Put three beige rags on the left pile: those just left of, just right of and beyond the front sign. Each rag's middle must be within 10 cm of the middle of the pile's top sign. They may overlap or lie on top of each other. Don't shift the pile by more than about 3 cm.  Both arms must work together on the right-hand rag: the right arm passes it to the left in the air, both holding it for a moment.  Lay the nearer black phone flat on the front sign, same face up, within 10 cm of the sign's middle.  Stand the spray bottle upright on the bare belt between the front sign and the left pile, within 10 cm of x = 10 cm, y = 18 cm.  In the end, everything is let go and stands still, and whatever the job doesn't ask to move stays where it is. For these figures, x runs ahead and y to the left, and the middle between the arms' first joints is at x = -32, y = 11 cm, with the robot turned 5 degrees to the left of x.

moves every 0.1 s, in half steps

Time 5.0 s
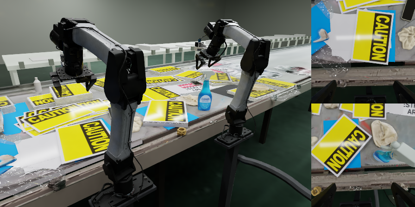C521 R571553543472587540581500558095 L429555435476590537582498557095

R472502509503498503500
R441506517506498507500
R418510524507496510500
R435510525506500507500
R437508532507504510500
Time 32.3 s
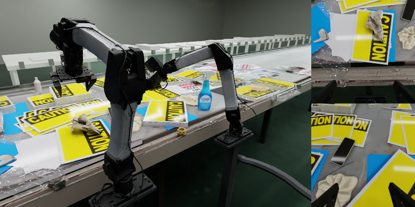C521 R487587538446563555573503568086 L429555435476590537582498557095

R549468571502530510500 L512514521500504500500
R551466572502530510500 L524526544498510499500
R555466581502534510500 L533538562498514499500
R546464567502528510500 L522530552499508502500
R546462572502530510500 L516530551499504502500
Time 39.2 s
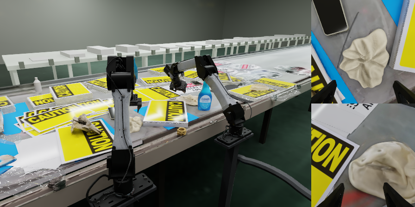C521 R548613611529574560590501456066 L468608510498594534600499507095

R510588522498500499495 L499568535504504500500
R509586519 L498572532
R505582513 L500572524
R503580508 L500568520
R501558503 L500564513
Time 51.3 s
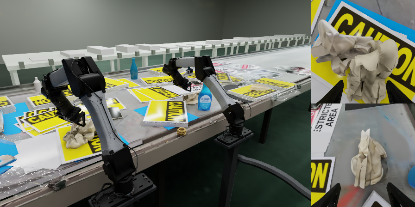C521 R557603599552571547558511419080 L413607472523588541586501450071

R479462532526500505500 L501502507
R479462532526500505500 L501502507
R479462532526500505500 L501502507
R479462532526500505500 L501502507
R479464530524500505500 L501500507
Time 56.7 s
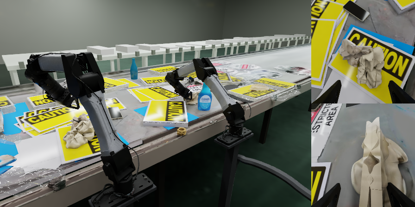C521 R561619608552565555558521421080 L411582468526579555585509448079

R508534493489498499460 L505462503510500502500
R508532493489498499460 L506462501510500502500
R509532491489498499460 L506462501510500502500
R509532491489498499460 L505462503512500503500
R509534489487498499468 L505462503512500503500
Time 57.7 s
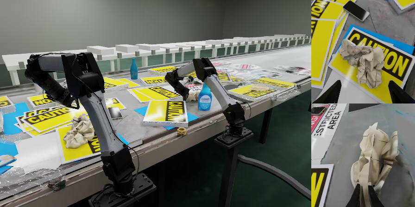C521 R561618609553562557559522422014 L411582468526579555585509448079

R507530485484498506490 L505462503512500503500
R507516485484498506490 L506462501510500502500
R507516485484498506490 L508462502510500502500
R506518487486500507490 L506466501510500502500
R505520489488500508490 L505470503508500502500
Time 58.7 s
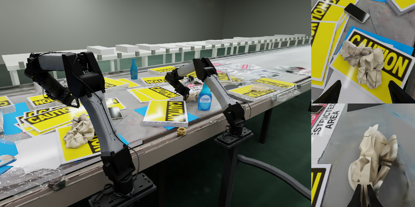C521 R562617607554563555559518421011 L411580468525579556585510448079

R503520495491500511490 L504474502508500502500
R503520495491500509490 L504474502506500501500
R501520494491498509490 L504474500506500501500
R503520495491498509490 L504474502505500503500
R503520495491500509490 L504476502505500503500
R503520495491500509490 L504476502505500503500
R503520495491500509490 L504476502505500503500
R501520494491500509490 L504476502505500503500
R499490493492490507490 L504476502505500503500
R495460491492480507490 L504476502505500503500
R492432490493472506490 L504480502506500501500
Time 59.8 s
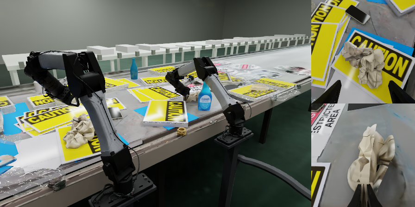C521 R562617607554564555561516422011 L411578468525578557585511448079

R490430493497474507491 L504488502
R487412499502472505491
R486408498501468503491
R485410493500464500491 L498504499
R480402491503458499492 L498504499
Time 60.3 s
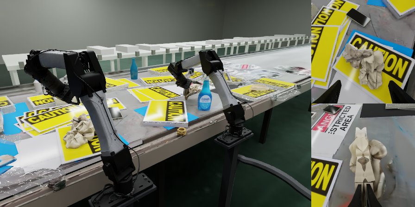C521 R561602605543564563574515434010 L412576469525577559585513448079

R476398489503454497492 L498504499
R475416493503460497492 L498504499
R466420493504456495492 L498504499
R458426487505450494492 L498504499
R452426480504444491492 L497504501
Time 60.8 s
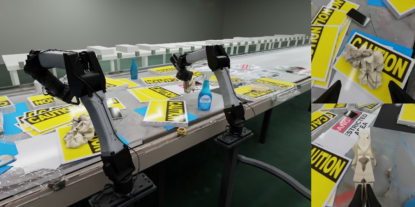C521 R559589604532562572586511451009 L412576468525577559585512448079

R447416480509440491492 L497504501
R444408483512438492492 L499504502
R444410483512438492492 L499504502
R441418480510438493492 L499504502
R438424476510436493492 L500506500
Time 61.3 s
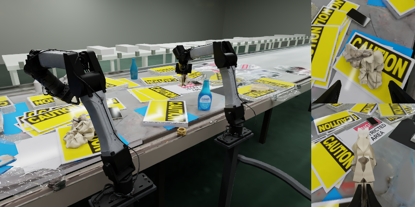C521 R552576600512558581598505482009 L412576468525577559585513448079

R438436467509434495492 L500506500
R437442460508434497492 L500506500
R435450455509434500492 L500506500
R432452451507432503492 L500506500
R430458446508432506492 L500506500
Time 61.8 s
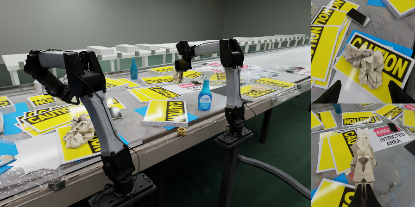C521 R544569594488558581599499516009 L412576468525577559585513448079

R429460443508432506492 L500506500
R430460441507430508492 L500506500
R428458441507430508492 L500506500
R429456439507430508492 L500506500
R431458435507430508492 L500506500
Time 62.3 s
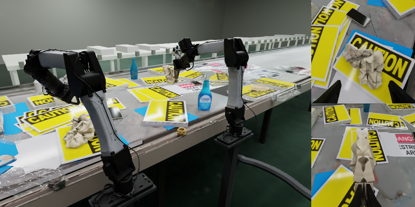C521 R534566585459558570586499551009 L412576468525577559585513448079

R435460430507430508492 L500506500
R437462427506430507492 L500506500
R438462423506430507492 L500504500
R439460421506430507492 L500504500
R441454418507430510492 L500504500
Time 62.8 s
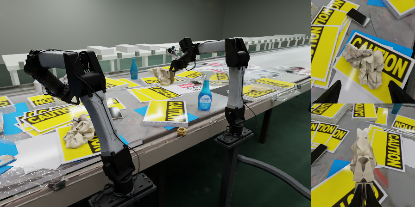C521 R526566577440560553566499575009 L412576468525577559585513448079

R441448413507428510493 L500504500
R444454406507428510493 L500504500
R449462400505428509493 L500504500
R457474403503432508493 L525496514502506496506
R464476406503438508493 L552488526504510491506
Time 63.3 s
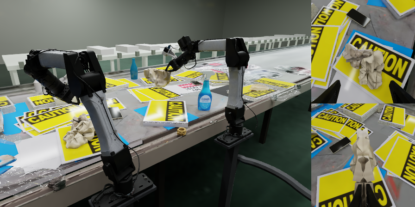C521 R518563564426561529535498594009 L412576468525577559585513448082

R468476417502444510493 L568482534508514488500
R470476418502446510493 L585474541509516484500
R471476419502446510493 L590466539509516484500
R472478423502448510493 L585460535511514485500
R472484421500448509493 L588456534511514485500
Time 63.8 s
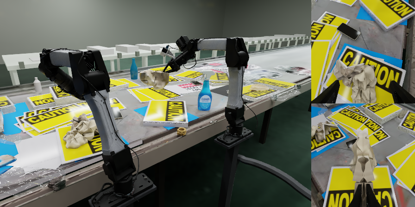C521 R514563551422562508507496600009 L426573477538571559579508439085

R472490421497448507493 L590458535511512485500
R474492422497450507493 L585462535509512484500
R474492422494450508493 L587462536511512485506
R476494423494450508493 L584460538512514484506
R478492428494452508493 L580460537513512486500
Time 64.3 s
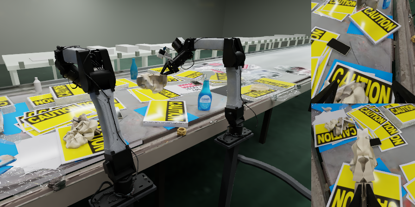C521 R510564542423564491486496599009 L441569483549565558574503433090

R479498431494452508493 L579458539513514486500
R481500432494452508493 L579456539515512487500
R484500435494454508493 L574456536515512487500
R488494446491462509493 L553460529515508491500
R489494453491466509493 L545464523512506492500
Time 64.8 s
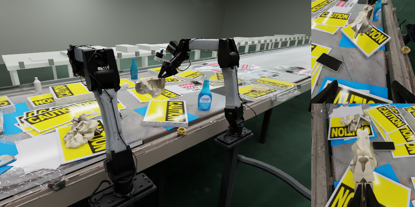C521 R507567534430566474462496593009 L456565490561557556568500426090

R490494460491470511493 L539466520511506494500
R489494462491472511493 L539468520511506496500
R489494462489474510493 L538468518511506496500
R490490465489478510493 L532470517512504499500
R491488467491480511493 L526470514512504499500
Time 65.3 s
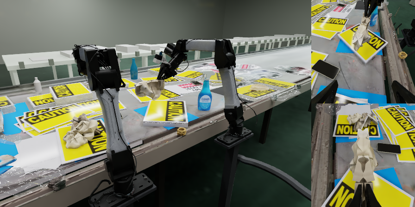C521 R506570531433567467453496588009 L461563493565553555565498424090

R491488467489482510493 L525472514512504499500
R490488469488482512493 L524472511510504498500
R489488471488484512493 L524474511509504500500
R491488472488484512493 L522474510509504500500
R490484473488486512493 L517476510511504501500
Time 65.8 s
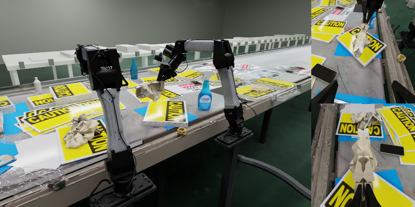C521 R505571530436568464448495585009 L464562494567551554564498423090

R489482475486488511493 L512476508510502502500
R491480476486490511493 L508478506510502502500
R493482477486492511493 L508478506507502503500
R493482477486492511493 L508478506507502503500
R493482477486492511493 L506480505507502503500
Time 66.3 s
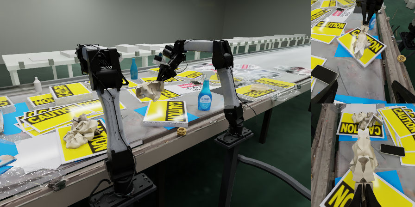C521 R505571530436568463447495584009 L465561495567551555564499423090

R493482477486492511493 L507482503507500503500
R491480476486494511493 L507484503505500503500
R491480476486494511493 L507484503507502503500
R491480476486494511493 L508484502507502503500
R492480479488494512493 L508484502507502503500
R492480479486494511493 L508484502507502503500
R492482479486494511493 L508484502507502503500
R492480479488494512493 L508484502507502503500
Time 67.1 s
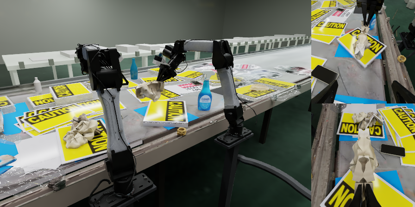C521 R505571530436568463446495584008 L465561495567550555564499423090

R492480479488494512493 L508486502507502503500
R492480479486494511493 L505488503
R492480479486494511493 L504494502
R492480479486494511493
R492480479486494511493
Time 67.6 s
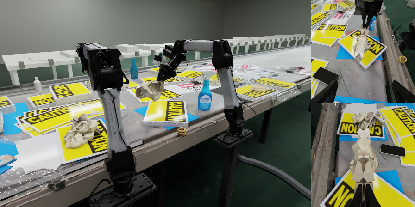C521 R505571530436568463446495584008 L466559495566550556563502423090

R492480479488494512493
R494482480488494512493
R494486484490494508493
R496488485492496507493
R495488487492496507493
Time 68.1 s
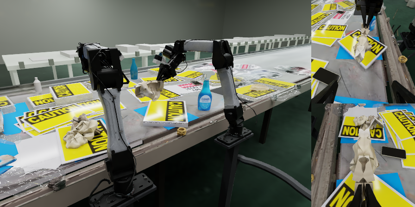C521 R505570529435565461445497584008 L466559495566550556563502423090

R495490487492496507493
R495490487492496507493
R495490487492496507493
R495490487493496506493
R496490489493496506493
R496490489493496506493 L514516522502502496500
R496490489493496506493 L529530542503506493500
R496492489493496506493 L538542557504506491500
R496492489493496506493 L540546567505506489500
R494492489493496506493 L534558575502504490500
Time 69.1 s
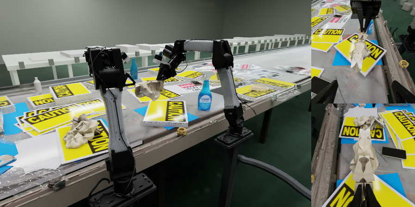C521 R505570528435565460445497584008 L474562501571545554560502420090

R494492489493496506493 L525558569502502492500
R496492489492496507493 L530558569502502492500
R494492489492496507493 L534556569503500495500
R496492489493496506493 L526546558
R496492489495496506493 L527548556500498496500
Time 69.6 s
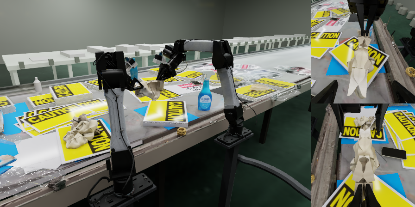C521 R505570528435565460445497584008 L483569511575541552557501418090

R496492489495496506493 L522546552
R496492489495496506493 L520548551
R496492489495496506493 L514546542
R496492489495496506493 L507546538497494503500
R495494491495498506493 L501544536496494505500
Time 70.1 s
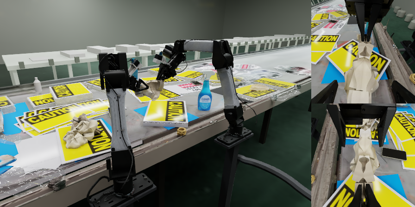C521 R505569528435564460445497583008 L488571516576539552556501417090

R497496492496498505493 L502546534496494505500
R498498495 L503548532496494505500
R500500496 L503542532497494505500
R500500496 L501540531497494505500
R502502496 L499544530496492505500
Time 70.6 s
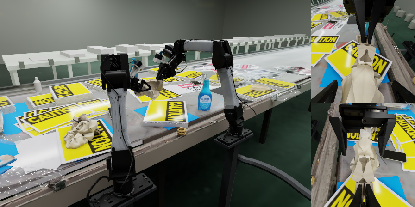C521 R504568527434563458444497583008 L492573518577538552556501417090

R502502496 L499546530496492505500
L495542526496492505460
L491542524496494505460
L493538521496496505460
R498502495 L493536519496496505460
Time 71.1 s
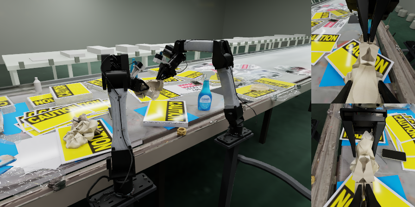C521 R504569528434563459445497583008 L492574519575539553557500418045

R499500493 L495532520496496505460
R499498493 L495530520498496504460
R499498493 L493530519498496504460
R499498493 L493530519
R499498493 L493530519
R499498493 L495530520
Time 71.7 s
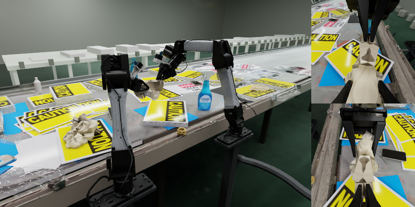C521 R504569528434563459445497583008 L492575520575539553557500418045

R499498493 L495530520
R499496493 L496528518
R499494493 L494524517
R499494493 L494524517
R499494493 L494524517
R499494493 L494524517
R499494493 L494524517
R499494493 L495522515
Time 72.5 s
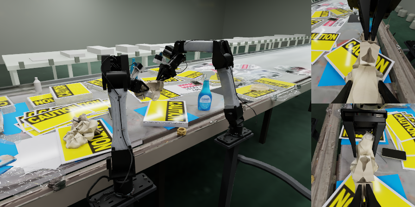C521 R504570528435564460445497584008 L492577520576539552557499418045

R497492492 L496518514
R498490490497498503493 L495514511
R496490489494498504493 L496512509
R497490488494498504493 L497512507
R497488488494496504493 L497512507497496505490
R499490488494496504493 L497512507497496505490
R499488488494496504493 L497510507
R497488488494498504493 L497512507
R497488488494498504493 L497510507
R497490488494498504493 L497510507
R497490488494498504493 L497510507
R499490488494498504493 L497510507
R499488488494498504493 L497510507
R497488488494498504493 L497508507
